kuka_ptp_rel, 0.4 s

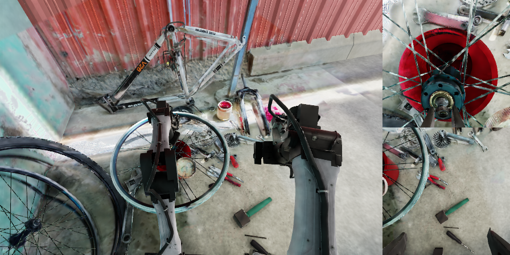R joints -14 78 99 -84 -6 -10, 279 -180 423, 48 0 -87, -3 -100 -1, 92. L joints 8 125 116 -67 3 29, 479 192 232, 25 -1 -97, -35 -93 -8, 17. Camera -64 49 924, 68 4 -73, 3 -100 -3

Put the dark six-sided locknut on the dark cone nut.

L: PTP_REL {A1 -0.04, A2 0.11, A3 0.20, A4 -0.06, A5 -0.02, A6 -0.04}
L: GRIP(15.4)
